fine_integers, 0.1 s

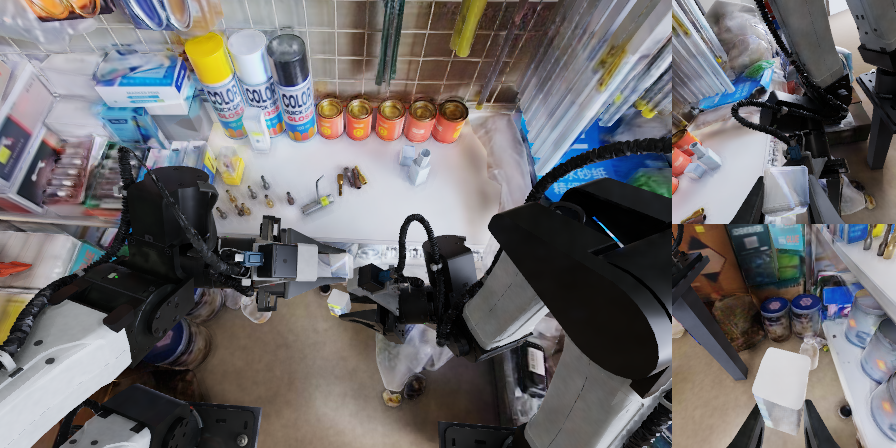R 194 9 -17, 0 93 -38, 99 -5 -12, 28. L 198 24 167, 12 -96 -25, -95 -3 -32, 28. Camera 56 0 549, 46 6 -89, 7 -100 -3
19358,939,-1687,-15644,-13716,-9233,2819,19813,2368,16653,13074,-16165,13626,2793

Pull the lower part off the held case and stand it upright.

20382,706,-1585,-15772,-13875,-9744,0,20209,2495,16860,13397,-15843,13436,0
